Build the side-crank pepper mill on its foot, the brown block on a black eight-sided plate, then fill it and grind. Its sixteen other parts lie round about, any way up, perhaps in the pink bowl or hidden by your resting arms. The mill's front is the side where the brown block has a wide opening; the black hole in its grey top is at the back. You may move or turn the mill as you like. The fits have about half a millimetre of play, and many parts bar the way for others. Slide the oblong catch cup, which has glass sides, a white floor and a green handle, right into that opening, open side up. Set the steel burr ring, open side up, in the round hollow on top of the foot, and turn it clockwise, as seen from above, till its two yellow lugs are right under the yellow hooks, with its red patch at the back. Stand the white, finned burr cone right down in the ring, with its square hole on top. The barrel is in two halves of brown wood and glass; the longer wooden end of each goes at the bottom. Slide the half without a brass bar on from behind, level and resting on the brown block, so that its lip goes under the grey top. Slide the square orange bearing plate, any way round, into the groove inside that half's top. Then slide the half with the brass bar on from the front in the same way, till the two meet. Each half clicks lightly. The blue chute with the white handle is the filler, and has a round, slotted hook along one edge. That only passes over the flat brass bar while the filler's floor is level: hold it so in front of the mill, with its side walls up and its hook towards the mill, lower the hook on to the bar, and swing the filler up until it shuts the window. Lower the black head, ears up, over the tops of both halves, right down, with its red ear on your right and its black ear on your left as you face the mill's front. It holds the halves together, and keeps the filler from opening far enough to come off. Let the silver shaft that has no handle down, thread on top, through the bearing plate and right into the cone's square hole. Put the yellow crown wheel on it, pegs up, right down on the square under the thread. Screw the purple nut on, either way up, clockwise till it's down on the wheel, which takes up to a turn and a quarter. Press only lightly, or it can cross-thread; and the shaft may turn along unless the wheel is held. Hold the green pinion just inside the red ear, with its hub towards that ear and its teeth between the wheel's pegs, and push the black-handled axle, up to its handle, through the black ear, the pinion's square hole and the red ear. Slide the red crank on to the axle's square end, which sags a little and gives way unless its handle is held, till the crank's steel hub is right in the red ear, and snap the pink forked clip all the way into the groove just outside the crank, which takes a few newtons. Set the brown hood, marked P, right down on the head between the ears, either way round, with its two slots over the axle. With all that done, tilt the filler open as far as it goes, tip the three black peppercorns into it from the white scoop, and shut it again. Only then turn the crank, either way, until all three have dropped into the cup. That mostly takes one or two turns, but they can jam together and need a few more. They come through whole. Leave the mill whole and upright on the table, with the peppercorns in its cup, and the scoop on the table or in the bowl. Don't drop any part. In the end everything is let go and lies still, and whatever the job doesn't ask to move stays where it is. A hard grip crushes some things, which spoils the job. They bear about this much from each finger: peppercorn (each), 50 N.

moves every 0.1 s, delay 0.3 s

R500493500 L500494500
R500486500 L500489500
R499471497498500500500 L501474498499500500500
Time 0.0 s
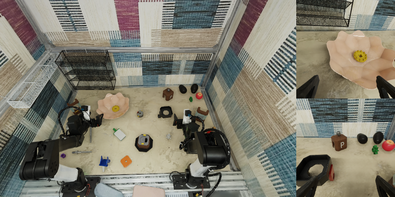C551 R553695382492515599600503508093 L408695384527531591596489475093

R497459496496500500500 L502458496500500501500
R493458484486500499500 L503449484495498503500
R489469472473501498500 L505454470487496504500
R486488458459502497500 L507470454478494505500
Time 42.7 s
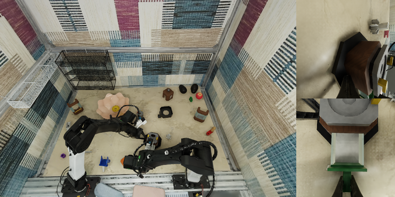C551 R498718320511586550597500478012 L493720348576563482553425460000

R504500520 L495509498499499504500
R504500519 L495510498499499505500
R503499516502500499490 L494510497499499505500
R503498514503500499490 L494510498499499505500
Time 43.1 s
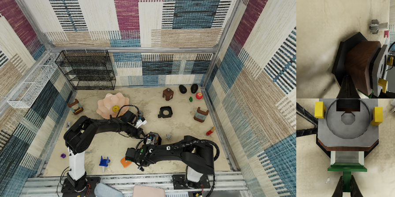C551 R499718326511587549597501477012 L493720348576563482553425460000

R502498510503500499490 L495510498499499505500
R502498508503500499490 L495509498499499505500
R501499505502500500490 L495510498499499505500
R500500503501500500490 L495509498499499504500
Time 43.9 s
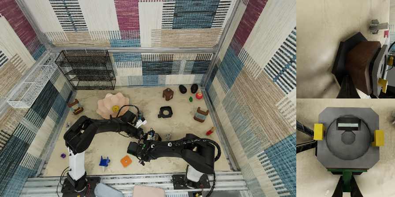C551 R500718330511587548597500477012 L493720348576563482553425460000

R500500502 L495509498499499505500
R500500502 L495510498499499505500
R500500502 L495510498499499505500
L495510498499499505500
L495509498499499505500
L495510498499499505500
L495510498499499505500
L495510498499499505500
L495510498499499505500
R501500501500500499514 L495510498499499505500
R501500501500500499514 L495509498499499505500
R500500498500500500512 L495510498499499505500
R499500493 L495510498499499505500
R497500487 L495508498499499504500
R496499482 L496506498499499503500
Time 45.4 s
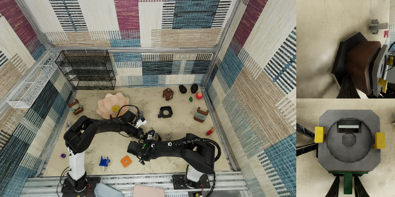C551 R500718331511587549597501476024 L493720348576563482553425460000

R495499476 L496501500
R496499474 L495496502500499501500
R498499476 L489488504
R499497479 L484480505
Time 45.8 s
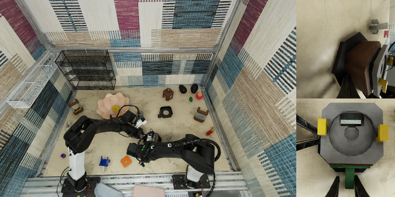C551 R498718328509587549598502478024 L493720348576563482553425460000

R499495487 L482477504
R500494493 L483474505
R500495496 L491474504503502497500
R500495497 L501470504505503493500
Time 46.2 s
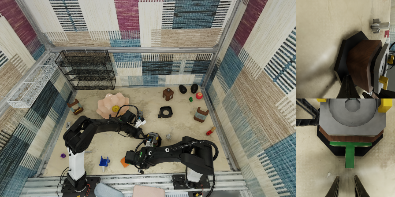C551 R497719322510587548598501479024 L490720348574564482555426462000

R500495497 L507467506507504491500
R500495497 L509466507508504490500
R500496498 L509466507508503490500
R501497499 L510466508508503490500
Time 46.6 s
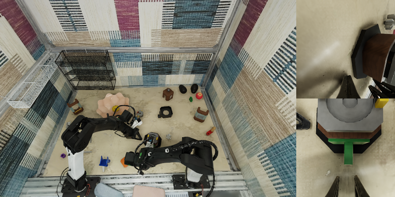C551 R497719321510587548597502477024 L484722348570569480562428467000

L510468507507503491500
L509476505505502492500
L507485504502502494500
L504494502501501497500
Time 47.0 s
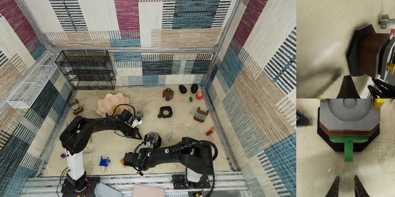C551 R497718321511587549597501477024 L485719348571568482559428464000

L502497502
L501500502
hold
hold
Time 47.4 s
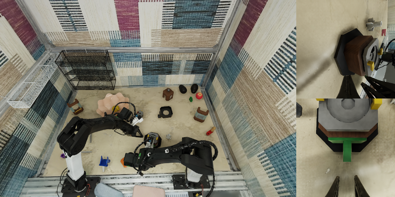C551 R498718321512587549597500477024 L487714349574564482554426461000

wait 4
R499496499501498499500 L499500503500499501517
R499492499503497497500 L498499505501499502517
R500479498508493492500 L496495513505497506540
R503468498513491487500 L494493519507496510540
R507462497520487480500 L490489531513493517537
R511460498525485475500 L487486541518491522517
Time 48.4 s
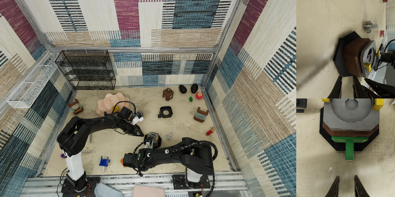C551 R496716320511586550598500479024 L487712351575564484554426459023

R516465499528485472500 L481491552523488528506
R517467502530485471500 L477499558526486533500
R516469504529486474500 L474508557525485534500
R513469504527487476500 L474518554523485535500
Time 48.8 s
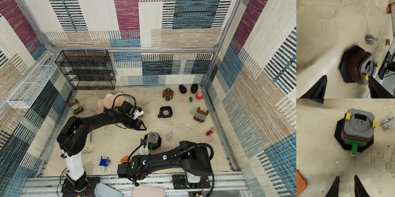C551 R494706317513573567599488494024 L487706363569573498564439453066

R510474505521490482500 L474525546519486533500
R508478505515493487500 L475525542517487530500
R507485505509497492500 L480524533513490523500
R507489504506499494500 L485523527510493518500
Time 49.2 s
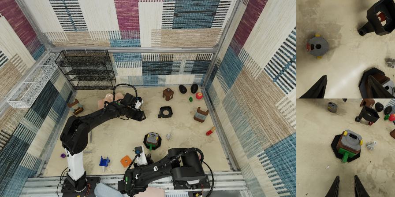C551 R496699316516550585593465503024 L484701381548583529581471450066

R506493503504500496500 L490522519506495513500
R505495502503500496500 L493521515504496509500
R505497502502500496500 L495515510503497506500
R505497501501500496500 L496511507502498504500
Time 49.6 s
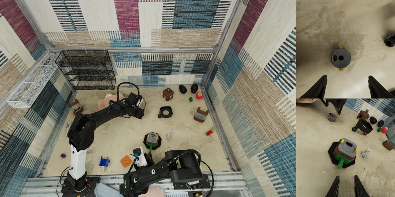C551 R497695317515541590591459504024 L479706391529586542589493454066

R505498501501500497500 L497508505502498504500
R504499501 L497509504502498504500
R503499501 L497509504501498504500
R502500500 L497509504501498504500
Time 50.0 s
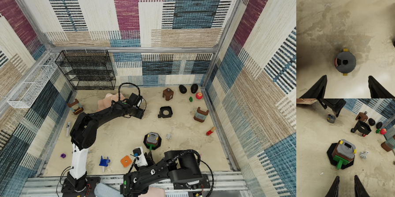C551 R497695318516540590590457503024 L479708393526586544589496455066

L497509502501499503500
L498506501
L499503500
L499503498
